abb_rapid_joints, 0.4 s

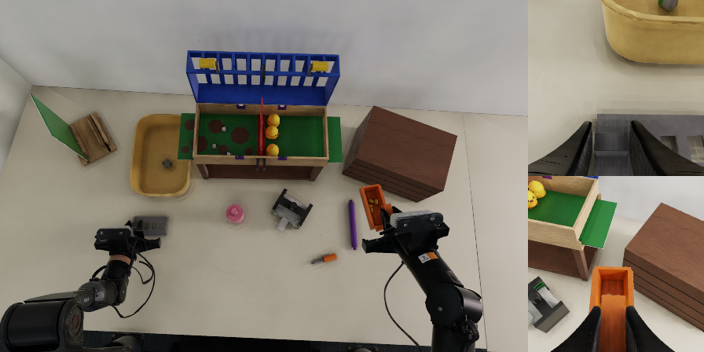R joints -10 66 -59 28 43 -37, 334 -278 297, 74 19 -64, 25 -97 0, 16. L joints 6 105 -13 3 -47 0, 313 324 30, 76 5 -65, 7 -100 0, 24. Camera 195 -3 1002, 28 -2 -96, 5 -100 3
T_ROB_R: MoveAbsJ [-10.5,65.8,-59.4,28.2,43.1,-36.8], vmax, fine, tool0;
T_ROB_R: g_MoveTo 15.8;
T_ROB_L: MoveAbsJ [6.1,105.3,-12.8,2.6,-47.0,0.4], vmax, fine, tool0;
T_ROB_L: g_MoveTo 24.4;

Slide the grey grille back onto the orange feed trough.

T_ROB_R: MoveAbsJ [-7.7,65.4,-58.8,27.2,42.3,-35.4], vmax, fine, tool0;
T_ROB_R: g_MoveTo 0.0;
T_ROB_L: MoveAbsJ [6.1,101.0,-13.2,2.8,-42.3,0.1], vmax, fine, tool0;
T_ROB_L: g_MoveTo 0.0;
